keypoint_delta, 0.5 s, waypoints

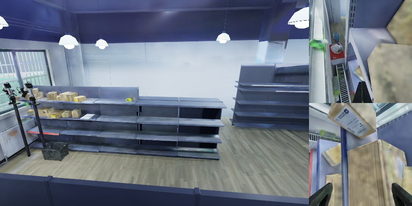R -2892 923 3470, -50 52 69, 18 -72 67, 93. L -3231 967 3620, 47 50 73, 88 -23 -41, 0. Camera 1066, 0 30 95, 100 0 0

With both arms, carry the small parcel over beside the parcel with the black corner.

R479551500501491527486457501 L498534495531467496526465507
